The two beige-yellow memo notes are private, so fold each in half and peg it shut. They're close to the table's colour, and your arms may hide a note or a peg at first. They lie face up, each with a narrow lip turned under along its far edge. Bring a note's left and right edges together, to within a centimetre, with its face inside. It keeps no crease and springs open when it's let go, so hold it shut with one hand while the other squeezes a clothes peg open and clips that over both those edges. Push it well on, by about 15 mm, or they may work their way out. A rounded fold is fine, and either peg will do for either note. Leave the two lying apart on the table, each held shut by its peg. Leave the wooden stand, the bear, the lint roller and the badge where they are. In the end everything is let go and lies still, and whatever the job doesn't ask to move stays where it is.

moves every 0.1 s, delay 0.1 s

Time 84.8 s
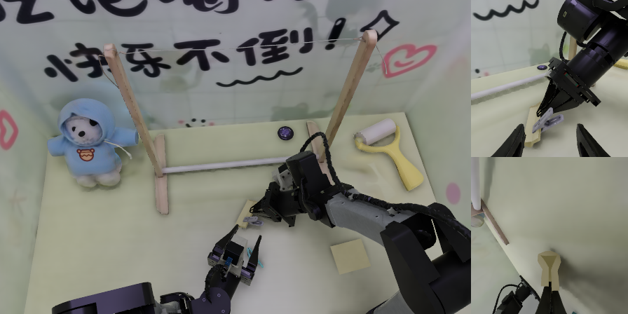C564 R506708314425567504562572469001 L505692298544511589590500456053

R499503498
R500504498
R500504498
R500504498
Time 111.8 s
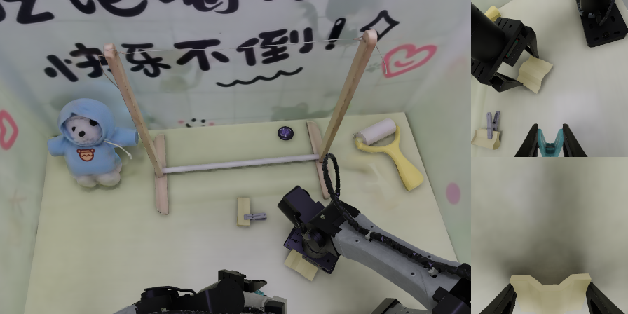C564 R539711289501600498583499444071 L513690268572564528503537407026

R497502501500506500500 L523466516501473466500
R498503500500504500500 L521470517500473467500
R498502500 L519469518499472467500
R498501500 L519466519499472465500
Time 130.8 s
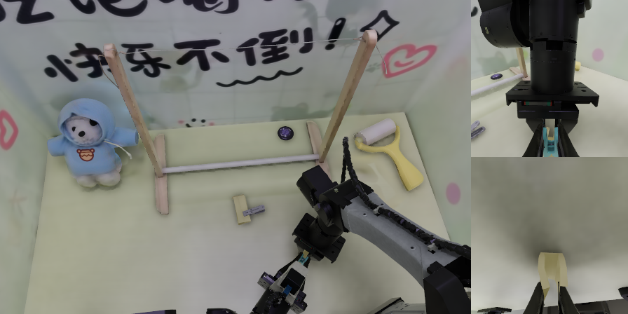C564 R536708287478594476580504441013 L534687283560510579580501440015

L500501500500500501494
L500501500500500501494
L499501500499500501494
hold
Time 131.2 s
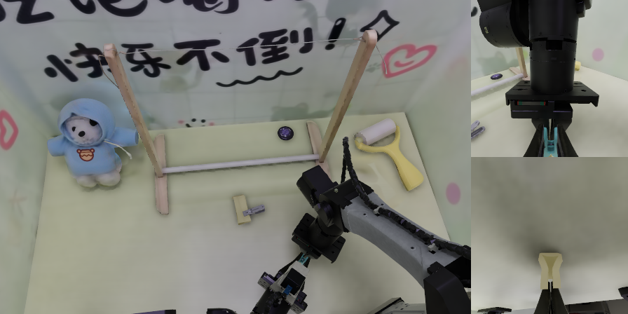C564 R536708287477594476580504441003 L534688283560510579580501440015

hold
hold
L500497500
L500497500
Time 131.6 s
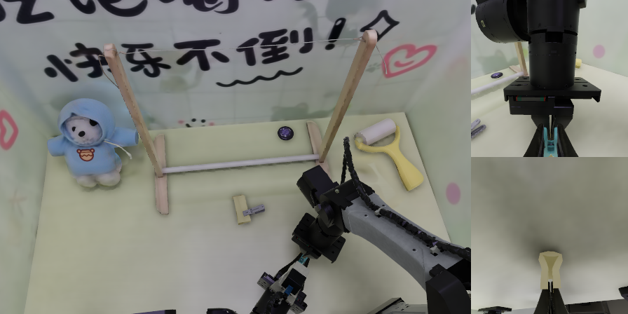C564 R536707287477594476581505441003 L534689283560512579580503440015

L500497500
L500497500
L500497500
L500497500
L500497500
L500497500
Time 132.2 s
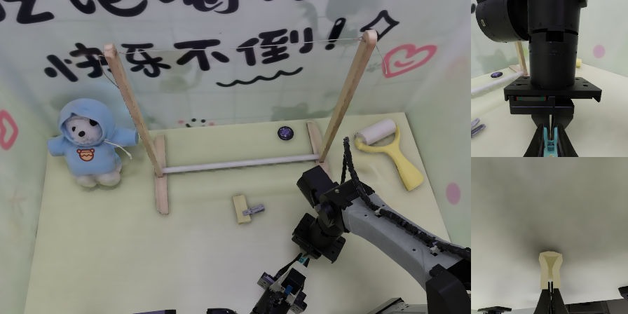C564 R536707287477594476581504441003 L534689283560512579580502440015

L500497500
L500497500
L500497500
L500497500
L500498500
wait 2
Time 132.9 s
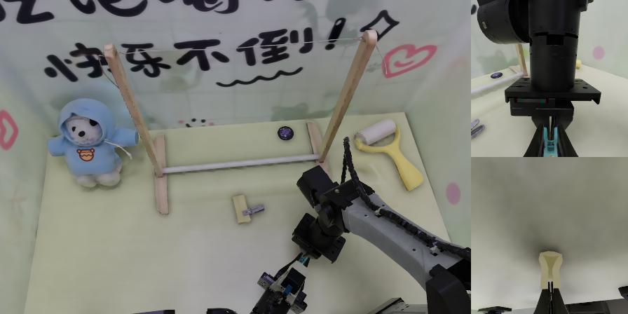C564 R536707287477594476580504441003 L534688283560511579580501440015

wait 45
L500501500
L500503499
L500505500
L500508499
L500513499
L499517499
L499520499
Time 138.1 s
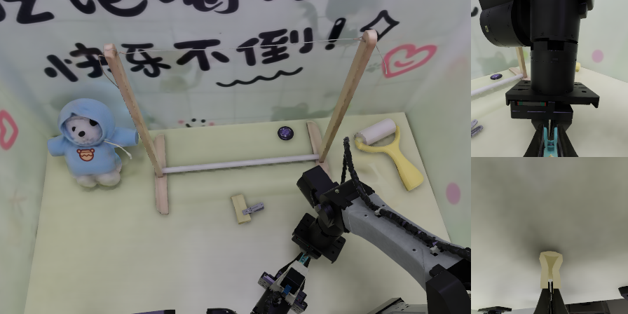C564 R536707287477594476580504441003 L534687283560510579580499440015

L499521499
L499520499
L499520499
L498518499
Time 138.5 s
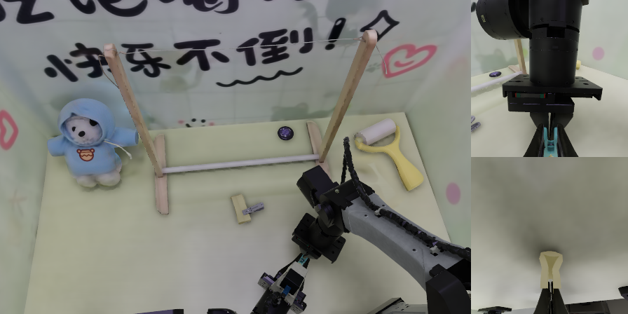C564 R536707287477594476580504441003 L534690283560510579580500440015

L499517499
L499515499
L498514499500500503490
L498514499500500503490
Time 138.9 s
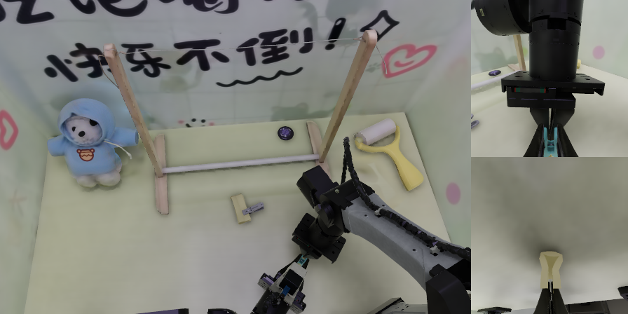C564 R536707287478595476580504441003 L534692283560509579580499440015

L499513499500500503490
L498512499500500503490
L499508499
L499503499
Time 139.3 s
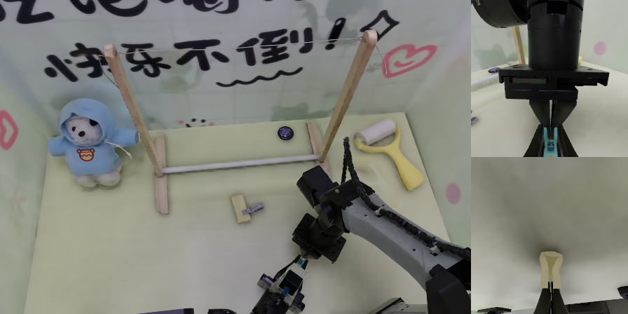C564 R536707287478595476580504441003 L534694283560511579580500440015

hold
hold
hold
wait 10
R500500500500500500496 L500500501500500501509
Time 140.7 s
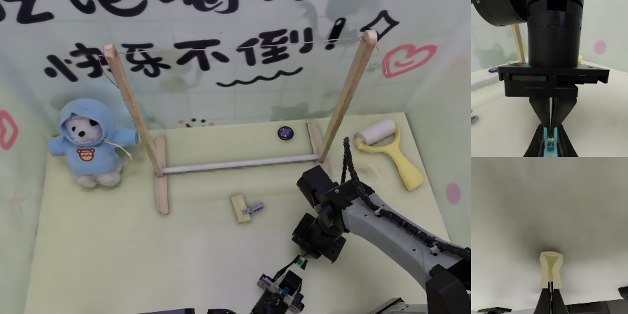C564 R536707287478595476580504441003 L534695283560511579580501440015

hold
hold
hold
hold
L500500500500500500514
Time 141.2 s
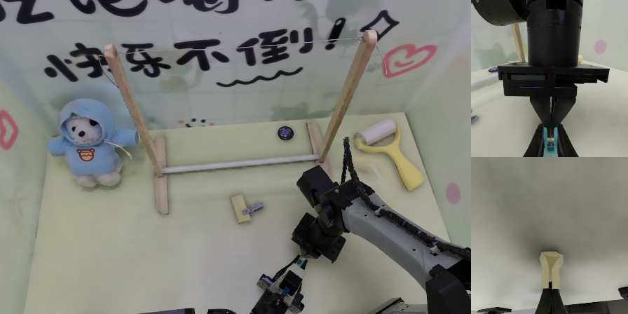C564 R536707287478595477580504441002 L534695283560511579580501440015

hold
L500500500500500500496
L500499500500500500488
L501499499500501500493
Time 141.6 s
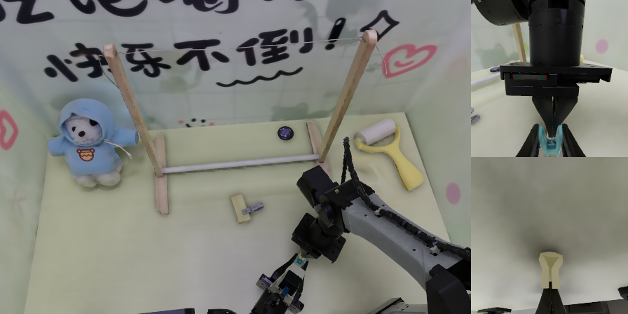C564 R536707287478595476580504441001 L533695284559511580580502441021

L501499499
L501498499
hold
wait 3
L500498500
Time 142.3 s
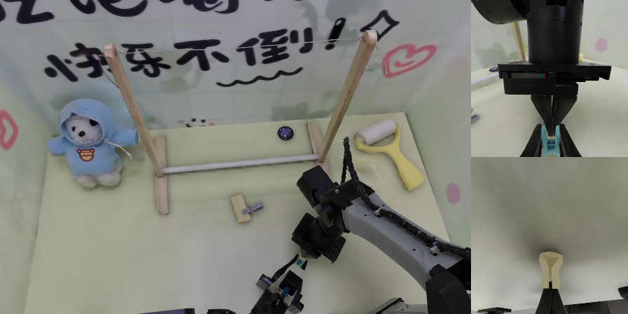C564 R536707287478595476580504441002 L533695283559511580580502440019

L500498500
L500498500500500499505
L500498500500500499505
L500498500
L500498500
L501498500
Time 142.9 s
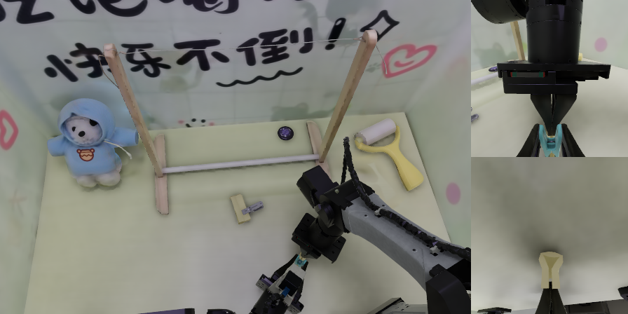C564 R536707287478595476580504441002 L533695283560511579580502440023

L501497500
L501497500
L501497500
L501498500
L501498500
L501498500
L501498500
L501498500
L501498500
L501498500
L501498500
L500498501
L500498500
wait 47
L500500500500500500505
L500500501500500500505
hold
L500506500
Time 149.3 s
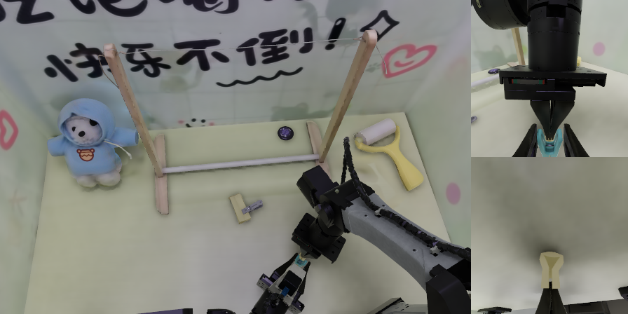C564 R536707287477595476580504441002 L534693283560510579580500439028

L500507500
L500507500
L500507500500500502526
L500507500500500502526
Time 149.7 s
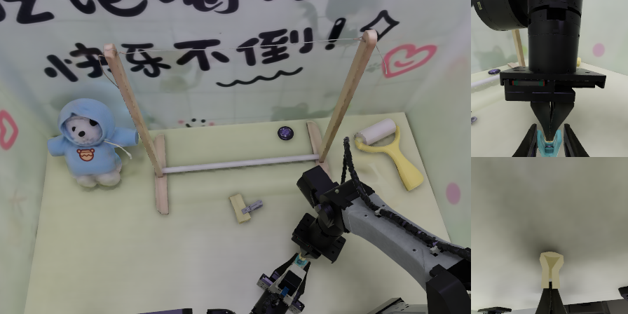C564 R536707287477595476580504441002 L534693283560510579580500439034

L500507500500500502514
L500507500
L500507500
L500507500
L496501493
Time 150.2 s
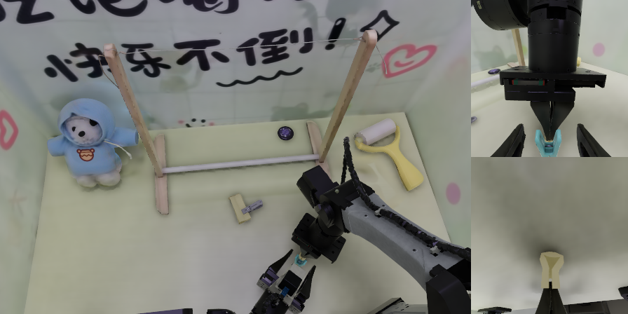C564 R536707287477595476580504441002 L534694283560510579580500439054

L493495488
L491492487500501500500
L489488486
L490482489500500497500
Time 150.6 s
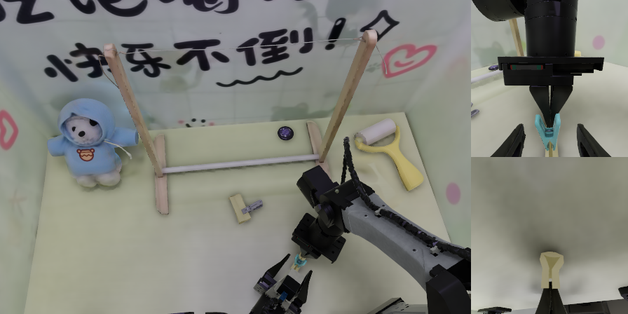C564 R536707287477595476580504441002 L532696281561512578579503439054

L491480491500499496500
L492482492500498496500
L493485493500498497500
L492488494500498497500
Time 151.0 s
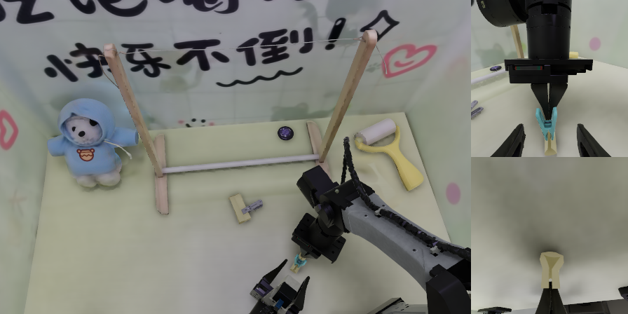C564 R536707287477595476580504441002 L530694278561512578578503438054

L490489494500498498500
L490489495500497497500
L493487496500497497500
L495486498499498496500
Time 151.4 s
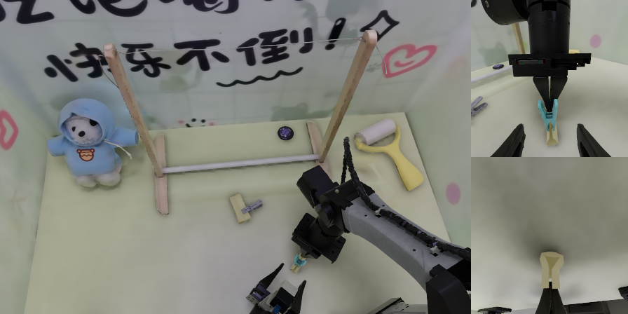C564 R536707287477595476580504441002 L528695276560512579579505439054

L496486500499498496500
L496486500499499496500
L497488500500499496500
L497489500500499497500
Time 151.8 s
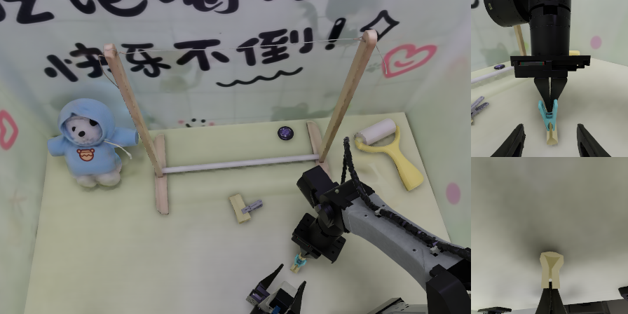C564 R536707287477595476580504441002 L528694276560512579579504439054

L498490500500499497500
L498492500
L499497499
hold
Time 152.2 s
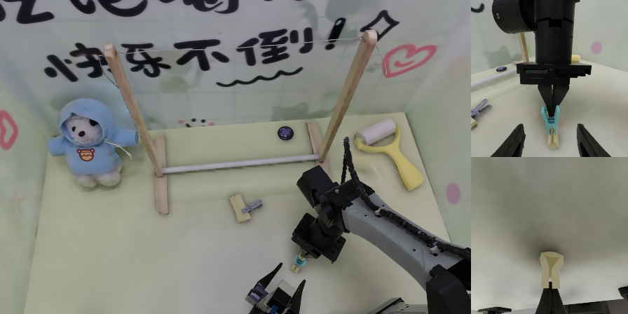C564 R536707287477595476580504441002 L527691276559511580580502440054

hold
hold
hold
hold
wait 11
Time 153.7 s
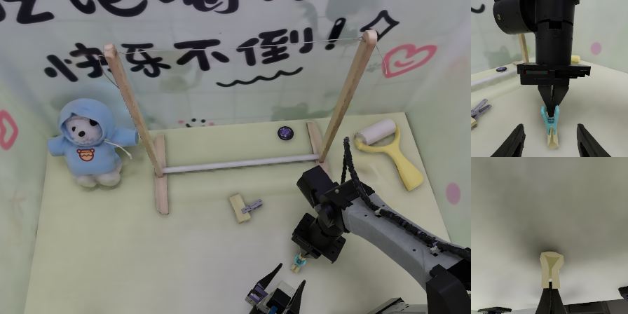C564 R536707287477595477580505441002 L527691276559510580580502440054

R500499503503501503499
R499499506506502506499
R498498507509502509499
R496496507510501512499
R494495508511500514499
R492495507511499515499
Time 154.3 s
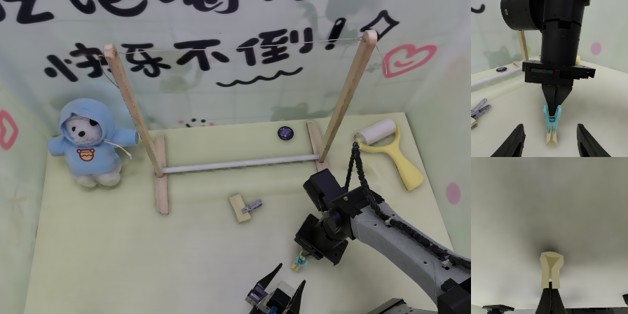C564 R536707288471594484579513440002 L527691276559510580580502440054

R491495507512499515499
R490495507512499515499
R490495508512499516499
R490495509512499516499
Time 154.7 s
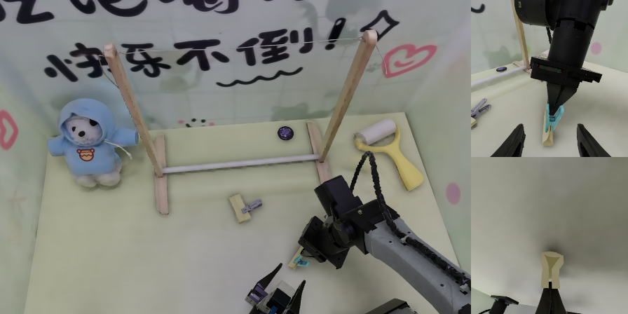C564 R535707288461592493576528442002 L527691276559510580580502440054

R491495509513499516499
R490494509513498516499
R490493510514498516499
R489493511514498516499
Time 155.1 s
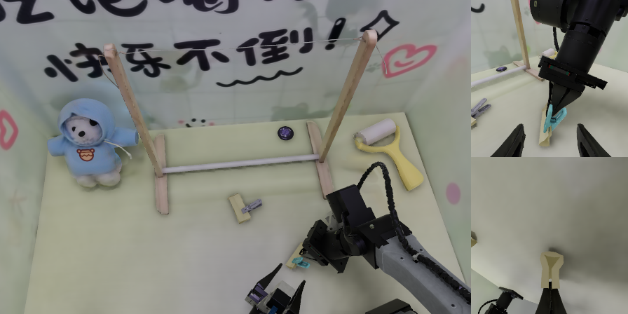C564 R535707288450587501571542444002 L527691276559510580580502440054

R490494510514498516499
R490493510515498517499
R490492511515498517499
R490491511516498517499
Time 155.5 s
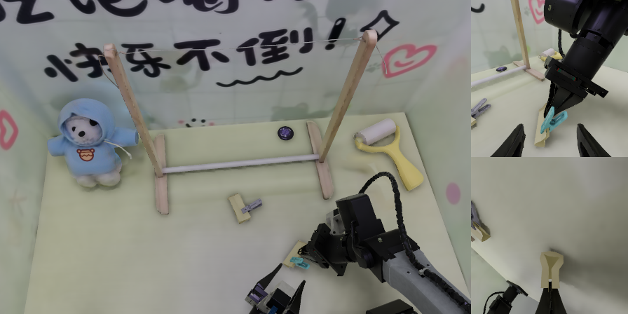C564 R534707289440579509565555448002 L527691276559510580580502440054

R490491512516498516499
R490491511516498515499
R491493510512497511499
R492496508509497508499
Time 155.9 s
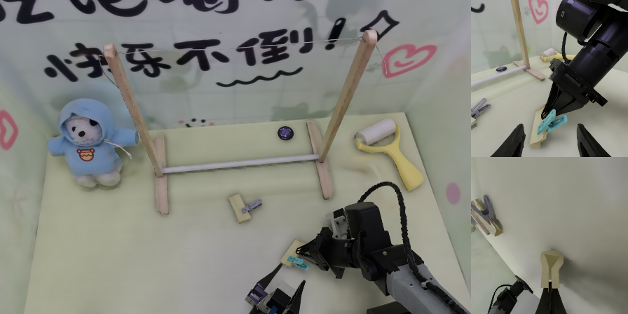C564 R532708290431571517557567453002 L527691276559510580580502440054

R493499506506497505499
R495502503504497504499
R496503502503497503499
R497502502503498503499
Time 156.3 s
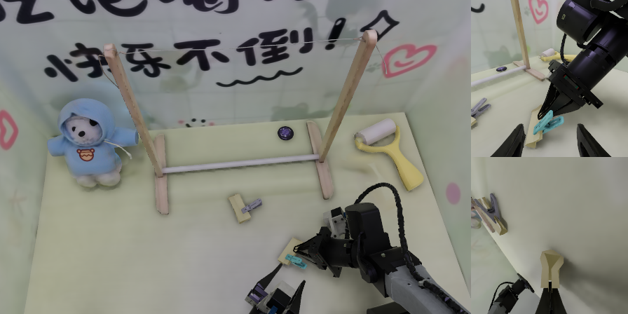C564 R531708291428567518555571456002 L527691276559510580580502440054

R498502501504498502499
R499502501504499501499
R500502501503499501499
R500502501
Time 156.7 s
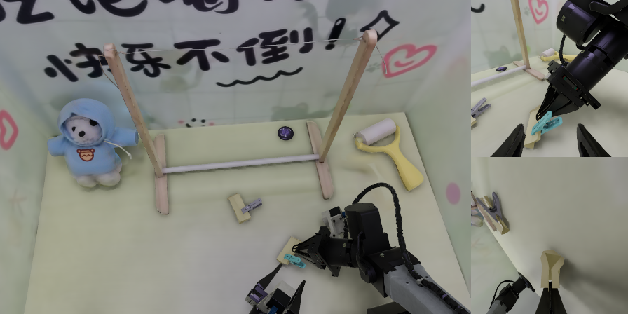C564 R530708291427566518554572457002 L527691276559510580580502440054

R501502500
R500502500
R501502500
R501502500
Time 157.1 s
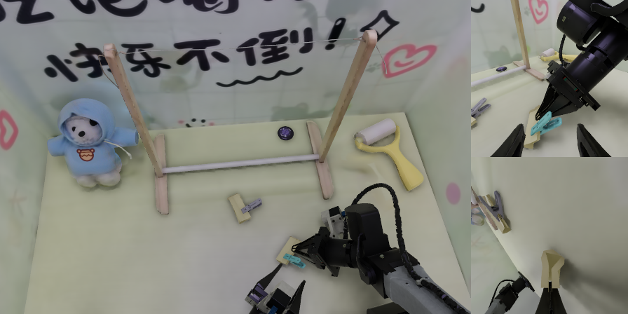C564 R530708291426565519554574459002 L527691276559510580580502440054

R501502499
R501502499
R501502499
R501502499
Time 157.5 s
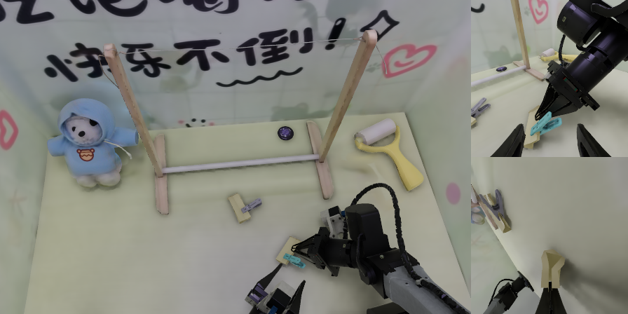C564 R530708291426564519554574460002 L527691276559510580580502440054

R501502499
R501502499
R501502499
R501501499
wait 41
R500501500500500500514 L496494497495499503500
R500501500500500500510 L492488494490498506500
R499501500500500500517 L482478492484497509500
R495495502503499503509 L474470493480496511500
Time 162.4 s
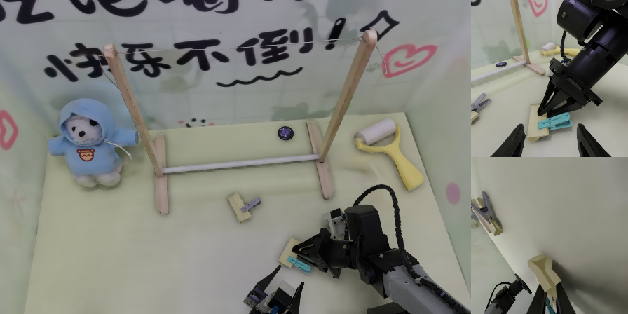C564 R531711290429568518556570457014 L526691274559517579580503440054

R501480503505498504510 L467476497480495513500
R508467503506499504506 L462490500480495516500
R512459503507498504500 L460503501482496518500
R504455501505497501509 L455506503482497519500
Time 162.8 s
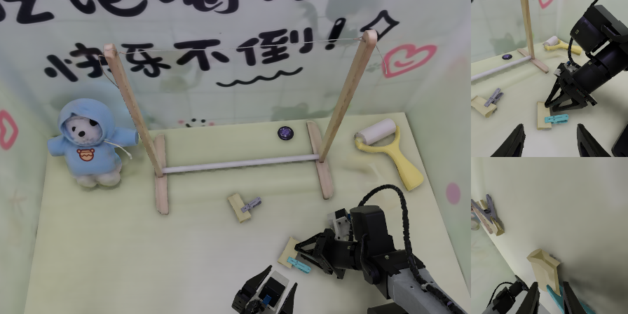C564 R534707291430568521556571457026 L519679272555535576581497442054

R496459495500495497509 L452499508482496516500
R491464490497495495505 L453492509483496513500
R493474493497497496500 L464491506487497509500
R497478495495501495509 L470494503490498508500
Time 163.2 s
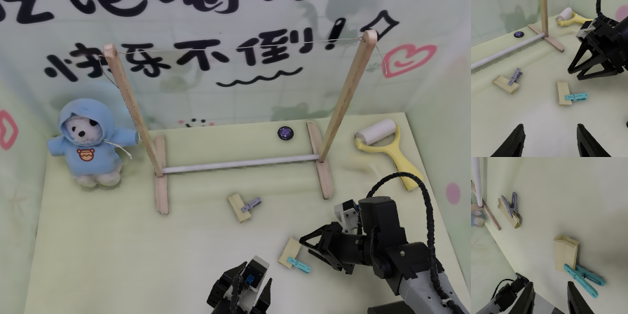C564 R535697291434572520561568460035 L507678275547554570584499445054

R498480498494502494509 L473497503491498507500
R496477500496502494505 L475494505493498506500
R496479502497502495500 L479488506494498503500
R497483501497503496500 L483486504495498501500
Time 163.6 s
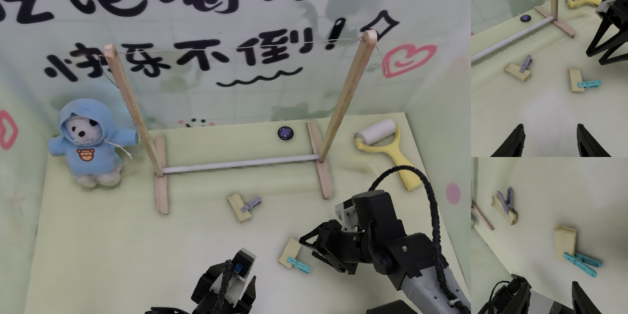C564 R535693289441579516567559455043 L500679276541563566584502446054

R497486502497502498500 L487487503496498500500
R497484504498503498507 L490489503
R496482505499503498507 L493489503
R496480505500503498500 L495489503
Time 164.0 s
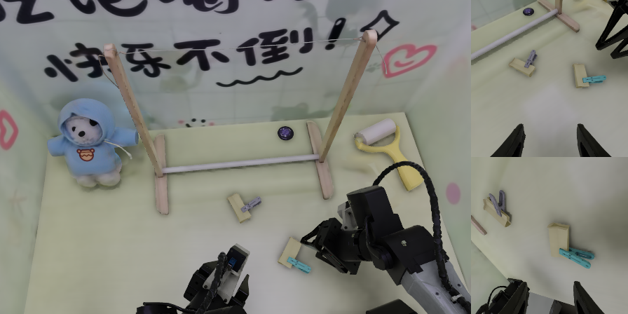C564 R537691288448584513570551450048 L497679276539567563584502446054

R496480505500503498500 L497487503500498497500
R496484505 L497487503501498497500
R495487504 L497487503501498497500
R494489504501501503500 L498488503501498497500
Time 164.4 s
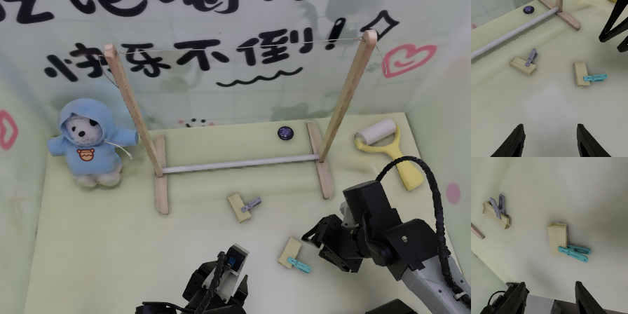C564 R537689289453587512572546447050 L496678276539567563584502446054

R493489504502500504500 L498492503
R491488505503500504500 L499497502
R491487506503500505500 L498500502
R492489506503500505500
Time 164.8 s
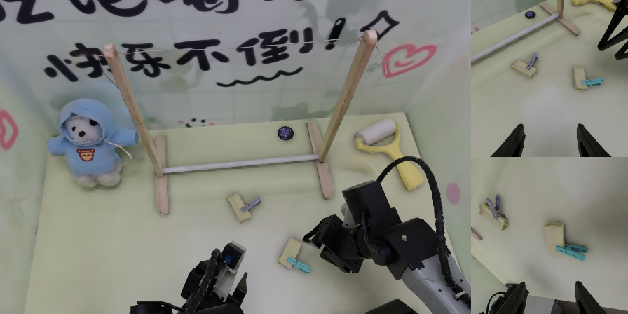C564 R538689288454588512572545446050 L496676276540566563585500447054

R494492505503500504500
R495495503502499503500
R496496502501499503500
R497497501
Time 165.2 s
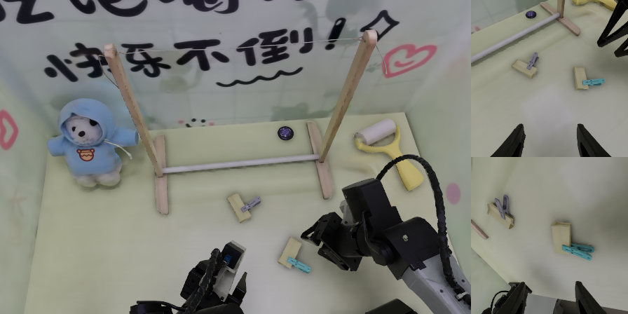C564 R536687290452587513571547447050 L496676277539566564585500447054

R498498501
hold
hold
hold
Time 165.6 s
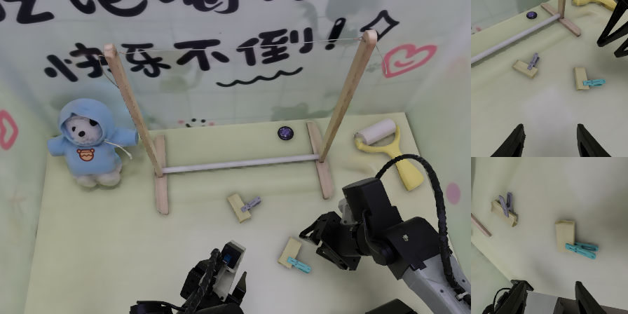C564 R536686290450586513570549447050 L496676277539566564585501448054

hold
hold
hold
hold
hold
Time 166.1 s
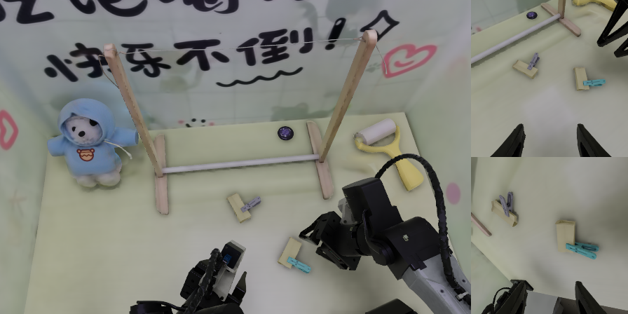C564 R535686290450586513570549448050 L496676277539566564585501448054

hold
hold
hold
hold
